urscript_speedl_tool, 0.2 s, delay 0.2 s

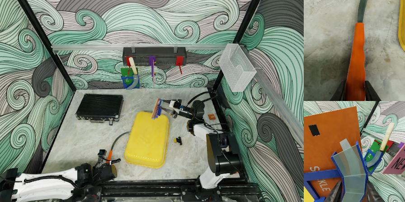R 61 638 510, -94 -6 34, 33 -47 82, 34. L -258 877 244, 0 86 52, 100 2 -2, 28. Camera 908, 0 77 64, 100 0 0

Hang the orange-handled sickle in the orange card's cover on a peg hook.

speedl(in_tool([0.000, 0.000, 0.000, 0.00, 0.00, 0.00]), a=5) # right
rq_move(255) # right
speedl(in_tool([-0.006, -0.006, 0.007, 0.02, -0.02, 0.05]), a=5) # left
rq_move(255) # left
